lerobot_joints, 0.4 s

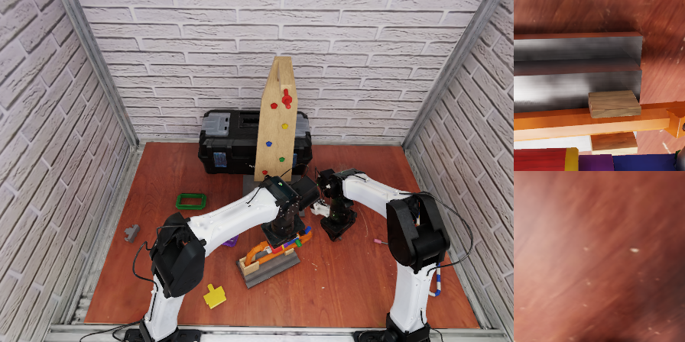R joints 20 116 82 -66 5 -20, 315 -207 27, -15 -13 -98, 64 -77 1, 41. L joints -52 113 102 -71 1 -80, 247 -20 128, 6 -12 -99, 46 -88 13, 0. Camera -116 65 887, 63 -1 -78, 1 -100 1
{"right_j1.pos": 20.1, "right_j2.pos": 115.5, "right_j3.pos": 81.7, "right_j4.pos": -66.5, "right_j5.pos": 4.7, "right_j6.pos": -20.1, "right_grip.pos": 45, "left_j1.pos": -52.1, "left_j2.pos": 113.3, "left_j3.pos": 101.6, "left_j4.pos": -70.8, "left_j5.pos": 1.1, "left_j6.pos": -80.1, "left_grip.pos": 0}

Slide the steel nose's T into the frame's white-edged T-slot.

{"right_j1.pos": 19.5, "right_j2.pos": 115.5, "right_j3.pos": 80.4, "right_j4.pos": -65.0, "right_j5.pos": 4.7, "right_j6.pos": -20.0, "right_grip.pos": 45, "left_j1.pos": -52.1, "left_j2.pos": 113.3, "left_j3.pos": 101.6, "left_j4.pos": -70.8, "left_j5.pos": 1.1, "left_j6.pos": -80.1, "left_grip.pos": 0}
